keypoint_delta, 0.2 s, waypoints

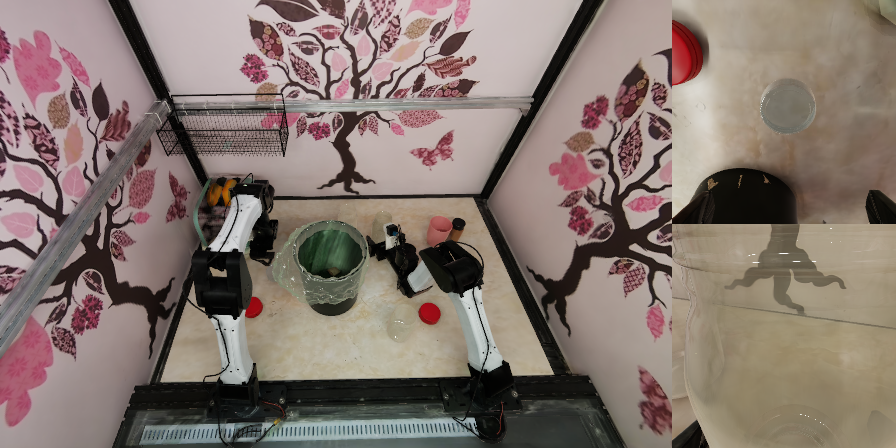R 163 852 665, -36 9 93, 93 -1 36, 90. L -216 741 516, 0 100 -1, -3 1 100, 90. Camera 881, 0 76 65, 100 0 0

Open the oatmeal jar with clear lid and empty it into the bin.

R510467476493510493500512500 L500500500500500504500500495
